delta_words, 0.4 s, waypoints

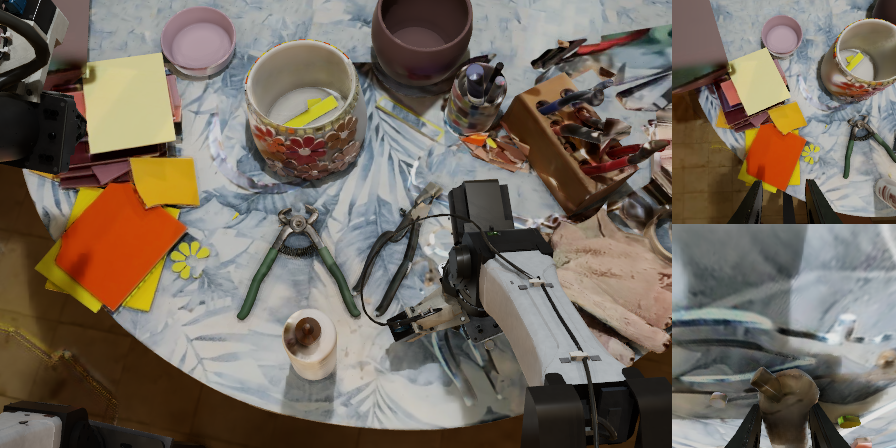R 182 852 183, 14 99 3, -36 3 93, 35. L -265 577 304, 12 87 48, 97 -1 -22, 32. Camera 870, 0 94 33, 100 0 0

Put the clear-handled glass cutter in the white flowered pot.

R up 1 away 2 cw 1 close 35 L right 0 tipaway 0
